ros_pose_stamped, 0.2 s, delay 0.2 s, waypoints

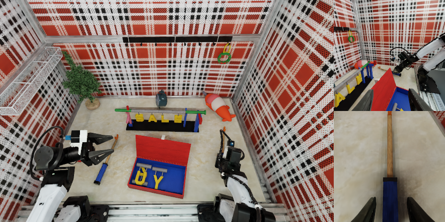R 251 -374 41, 66 -18 -73, -27 -96 -1, 44. L 175 150 338, 25 -97 8, -97 -25 -2, 52. Camera -124 -61 882, 65 -1 -76, -1 -100 0
right_pose: {position: {x: 0.2505, y: -0.3740, z: 0.0415}, orientation: {x: 0.922, y: -0.128, z: 0.363, w: 0.047}}
right_gripper: {position: 0.0443}
left_pose: {position: {x: 0.1754, y: 0.1497, z: 0.3381}, orientation: {x: 0.530, y: -0.422, z: 0.586, w: 0.445}}
left_gripper: {position: 0.0518}

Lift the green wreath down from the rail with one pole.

right_pose: {position: {x: 0.2597, y: -0.3762, z: 0.0305}, orientation: {x: 0.914, y: -0.125, z: 0.383, w: 0.050}}
right_gripper: {position: 0.0446}
left_pose: {position: {x: 0.1753, y: 0.1495, z: 0.3381}, orientation: {x: 0.529, y: -0.421, z: 0.587, w: 0.445}}
